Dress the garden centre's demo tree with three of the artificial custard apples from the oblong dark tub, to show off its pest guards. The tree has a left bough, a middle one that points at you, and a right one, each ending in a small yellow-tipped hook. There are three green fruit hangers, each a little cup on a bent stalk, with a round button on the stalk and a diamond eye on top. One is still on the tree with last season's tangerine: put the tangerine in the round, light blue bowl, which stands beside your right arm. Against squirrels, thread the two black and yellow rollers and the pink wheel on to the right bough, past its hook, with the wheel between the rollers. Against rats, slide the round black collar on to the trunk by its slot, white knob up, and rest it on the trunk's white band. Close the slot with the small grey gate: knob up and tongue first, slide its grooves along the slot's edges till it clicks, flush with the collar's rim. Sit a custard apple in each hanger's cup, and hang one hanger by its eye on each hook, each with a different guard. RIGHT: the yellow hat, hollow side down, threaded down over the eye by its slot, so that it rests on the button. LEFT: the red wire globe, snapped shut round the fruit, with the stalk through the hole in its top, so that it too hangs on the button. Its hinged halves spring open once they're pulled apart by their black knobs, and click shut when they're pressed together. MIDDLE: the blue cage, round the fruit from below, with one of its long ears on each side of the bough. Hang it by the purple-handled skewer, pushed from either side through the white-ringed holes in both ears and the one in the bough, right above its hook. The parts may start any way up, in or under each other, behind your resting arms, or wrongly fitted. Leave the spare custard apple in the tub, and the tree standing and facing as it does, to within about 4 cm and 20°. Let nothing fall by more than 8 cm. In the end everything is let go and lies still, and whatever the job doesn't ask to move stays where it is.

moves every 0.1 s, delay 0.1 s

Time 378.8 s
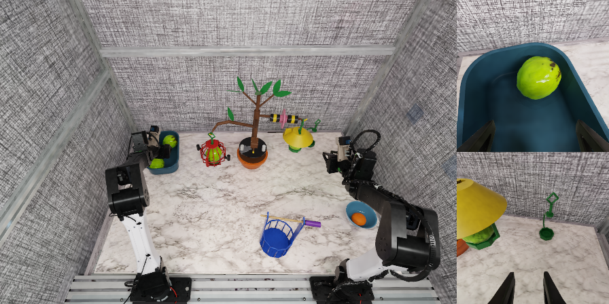C550 R604681401483536592598500519031 L417704429513561578599497486085

R508498531507494499500 L498491508505499502500
R511500541507494499500 L498490508505499502500
R508502529505495499500 L498490509505499502500
R508504528505495500500 L498490509505499502500
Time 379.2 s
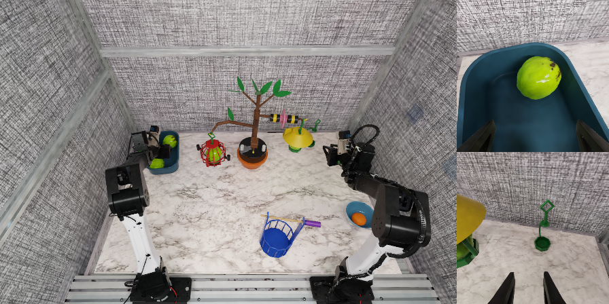C550 R607682411480532593598499521031 L417704429513561578599497486085

R508503531506495500500 L498490508505499502500
R512505540506495500500 L498490508505499502500
R509506528504496500500 L498490508505499502500
R507506526503496500500 L498490508505499502500
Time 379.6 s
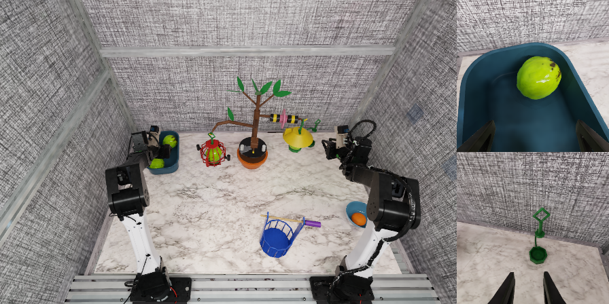C550 R609684422478529593597498523031 L417704429513561578599497486085

R505505526504495500500 L498490508505499502500
R505506530504495500500 L498491508504499502500
R504509524502496501500 L499493506503500501500
R501510518501496501500 L499495505
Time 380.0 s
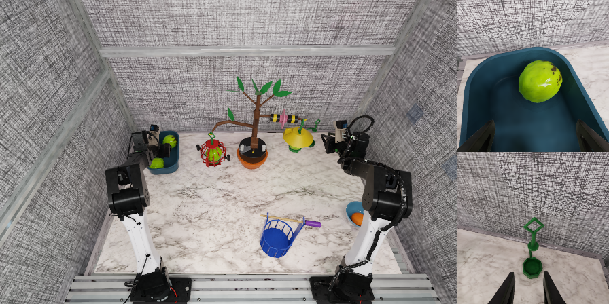C550 R611685431477526594597497525031 L417702430512559580599499486085

R498507516501497501500 L499497503
R498507514500497501500 L499498503
R498509511 L499498502
R496511509499497501500 L499498502
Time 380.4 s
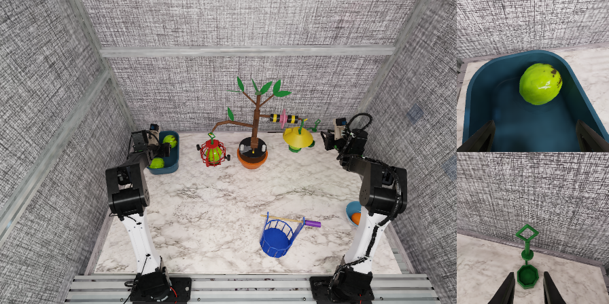C550 R612685436477523594597496525031 L417702431512558580599499486085

R494513508498497501500 L499499502
R494514508497497501500 L499499502
R494513509497498501500 L499499502
R496512506497498501500 L499499502
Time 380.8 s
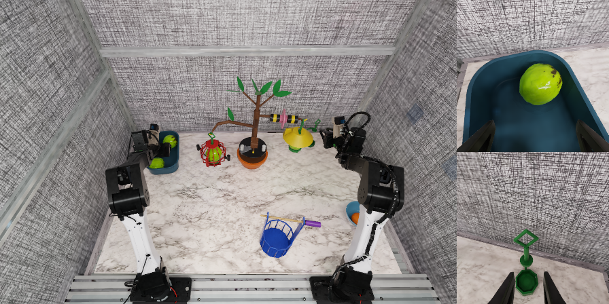C550 R611685439476523594596496526031 L417702431512558580599499486085

R497513503497498502500 L499499502
R498514501497498502500 L499499502
R498514500497498502500
R498513500497498501500
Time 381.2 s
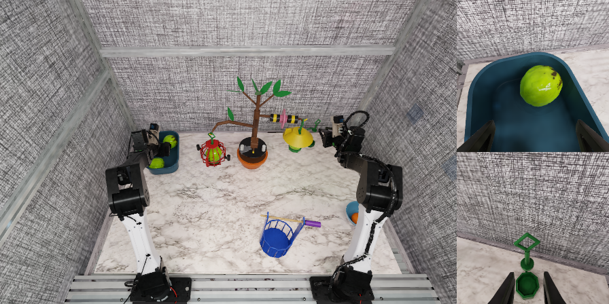C550 R611685440475523594596496526031 L417701431512558581599500486085

R498511500498499501500
R499511500
R498511500498498501500
R498511500498498501500
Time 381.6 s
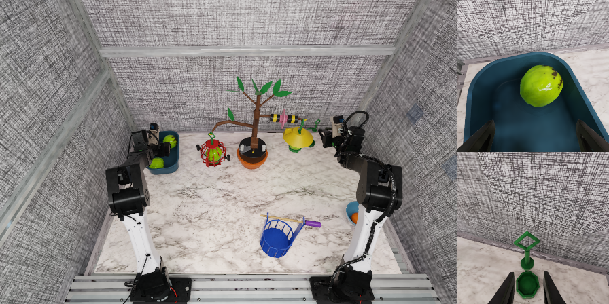C550 R611685440475523594596496526031 L417702431512558581599499486085

R498511500498498501500
R498511500498498501500
R498511500498498501500
R498511500498499501500
R499509500
R499506500
R499503500
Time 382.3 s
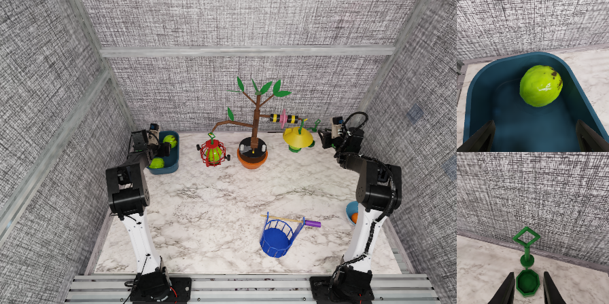C550 R611688440475524594596497526031 L417702431512558581599499486085

R499503500
R499503500
R499502500
R499502500
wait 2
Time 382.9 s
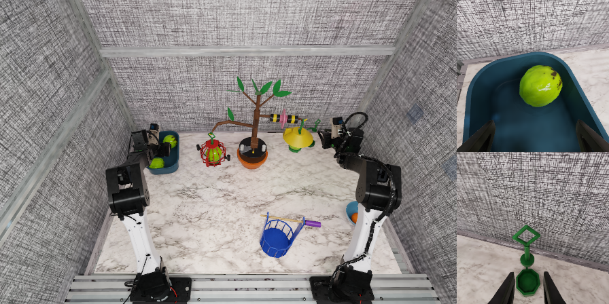C550 R611688440475525594596497526031 L417702431512558581599499486085

hold
R497502506500495500500 L501502504502506506500
R495503512500492500500 L501505509503512511500
R494505515499490500500 L502507513504517515500
R493508514498490500500 L503510513504520518500
R494509511498492500500 L504511511503522519500
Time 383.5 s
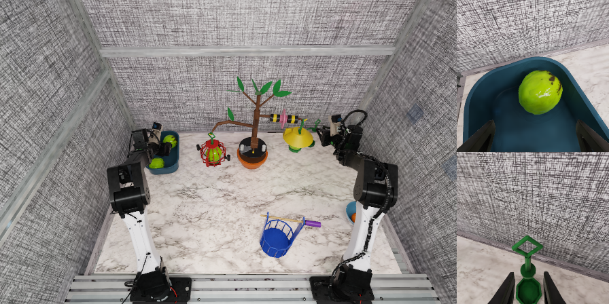C550 R609688444469523592595498533031 L418702435515556581597509476085

R495509509498494499500 L503512510502523519500
R495509507497496499500 L502514511501520517500
R495508508498498499500 L502518511500518515500
R494507509 L504522509499512511500
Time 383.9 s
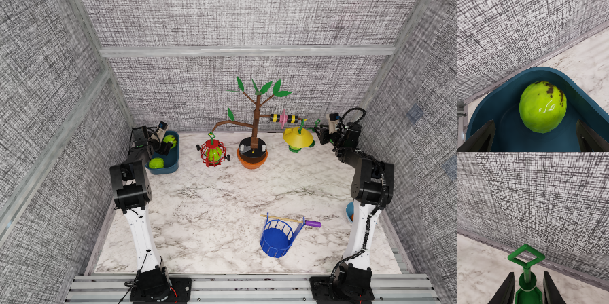C550 R608689448464523590593498537031 L419703441522555581587527458085

R492507509 L505524509497508507500
R494507506 L505520503497505503500
R497506503 L504516504497503501500
R500504501 L505514504497502500500
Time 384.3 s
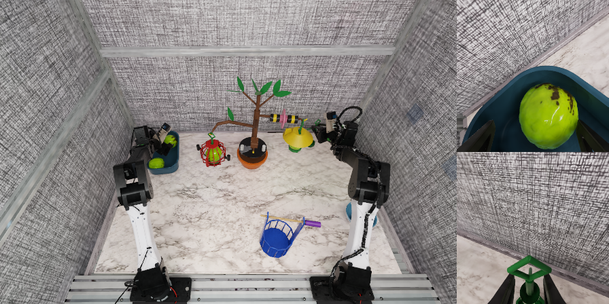C550 R606691451462523590592498539031 L418709445524556579581533452085

R502503500 L505511505497501500500
R502503500 L506513503497501500500
R502503500 L507514502496501500500
R502503500 L506514502496501500500
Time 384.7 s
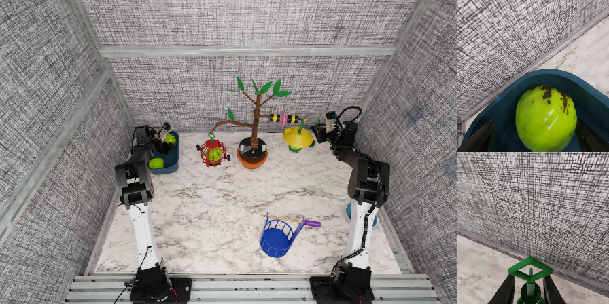C550 R606691451462523590592498539031 L419709447524555580581534452085

R502503500 L505514503496500500500
R502503500 L504515502496500500500
R501502500 L504515502496500500500
L503513500496500500500
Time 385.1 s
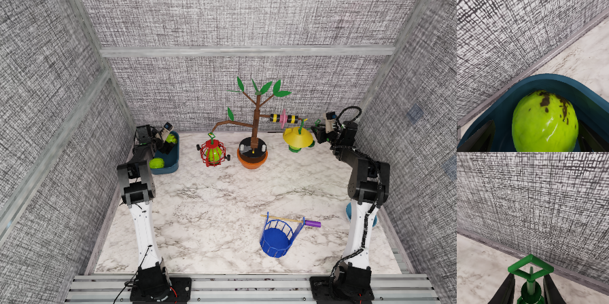C550 R606691451462524589592499539031 L420711450525555580580534451085

L503511498496500500500
L502510497496500500500
L502509497497500500500
L502509497497500500500
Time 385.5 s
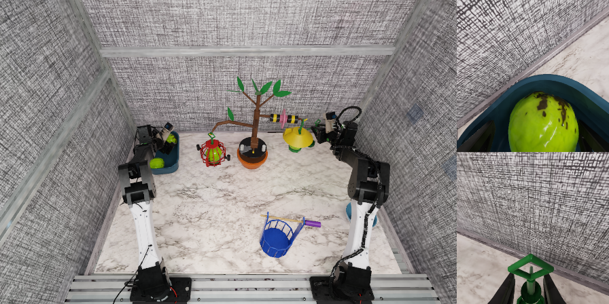C550 R606691451463524589592498539031 L420711450525555579580534451085

L502510497497499500500
L502509497497500500500
L502509497497500500500
L502510497497500500500
L502510497497500500500
L502510497497499500500
L502510497497500500500
L502510497497500500500
L502509497497500500500
L502509497497499500500
L502510497497500500500
L502510497497500500500
L502509497497500500500
L502509497497499500500
L502509497497500500500
L502510497497500500500
L502510497497499500500
L502509497497499500500
L502509497497500500500
L502509497497500500500
R500500500500500500469 L502510497497499500500
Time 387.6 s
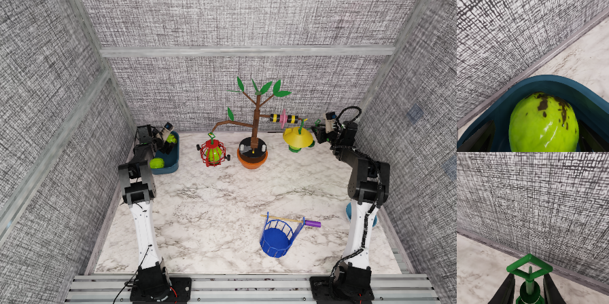C550 R606691451463524590592498539031 L420711450525555579580534451085

R500500500500500500469 L502510497497500500500
R500500500500499500487 L502510497497500500500
R500500500499500500493 L502510497497500500500
R501500500500500500493 L502510497497500500500
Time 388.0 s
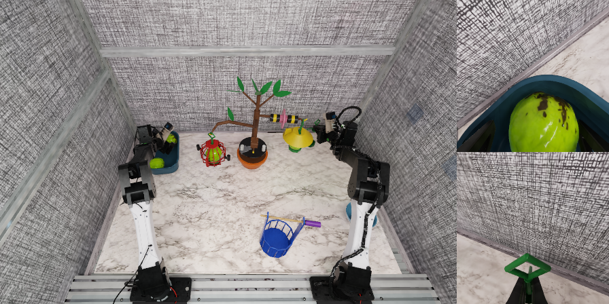C550 R606691451463524590592498539007 L420711450525555579580534451085

R501500500500500500493 L502510497497499500500
L502509497497499500500
L502508497497499500500
L501508497497499500500
L500508497497499500500
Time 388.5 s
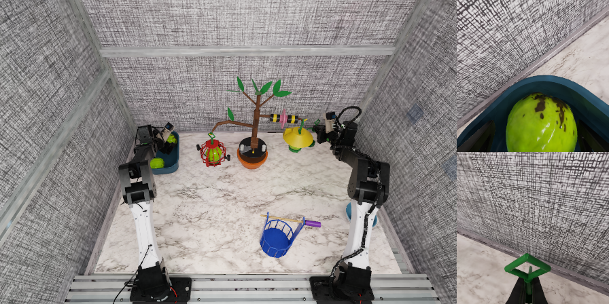C550 R606691451463524590592498539007 L421712450525556579580534451085

L499508496497499500500
L499507497
L499507497
L500507497
L499507497
L499507497
L499507497
L499507497
L499507497
L500506497
L500506497
L500505498
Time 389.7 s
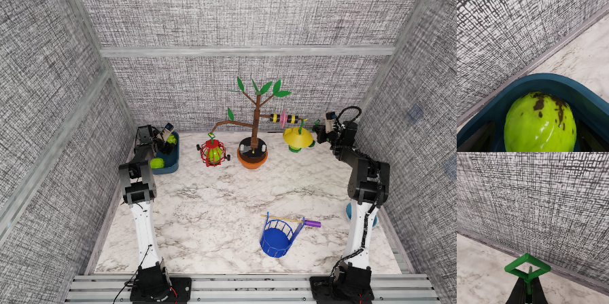C550 R606691451463524590592498539007 L420712450525557579580533451085

L500505498
L501504498
L501504498
L500503498
L501503498
L501503498
L501503498
L501503498499500500494
L501504498499500500494
L501503498499500500489
L501503498499500500489
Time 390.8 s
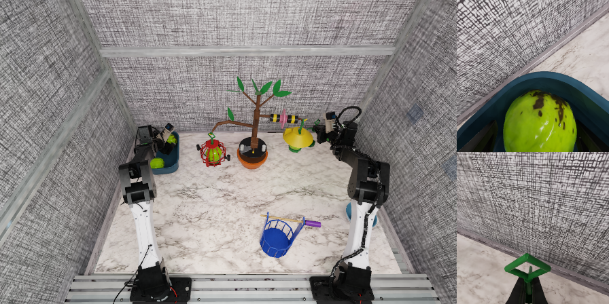C550 R606691451463524590592498539007 L420713449524557578581533451076

L501503498499500500489
L501503498499500500489
L501503498499500500489
L501503499499500500489
